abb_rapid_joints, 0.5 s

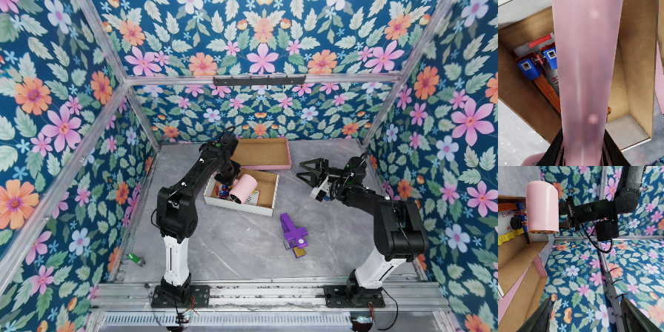R joints 0 99 52 55 -77 -85, 386 -138 237, 21 98 0, -1 0 100, 67. L joints -21 117 109 -69 6 -78, 410 133 131, 15 -16 -98, 82 -53 21, 33. Camera -107 50 910, 61 1 -79, 0 -100 -2
T_ROB_R: MoveAbsJ [-0.3,99.5,52.3,54.9,-76.8,-84.5], vmax, fine, tool0;
T_ROB_R: g_MoveTo 67.0;
T_ROB_L: MoveAbsJ [-21.1,117.2,109.3,-68.9,5.7,-78.2], vmax, fine, tool0;
T_ROB_L: g_MoveTo 32.8;

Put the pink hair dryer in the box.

T_ROB_R: g_MoveTo 67.7;
T_ROB_L: MoveAbsJ [-28.8,121.9,118.3,-65.6,-4.3,-98.3], vmax, fine, tool0;
T_ROB_L: g_MoveTo 0.0;
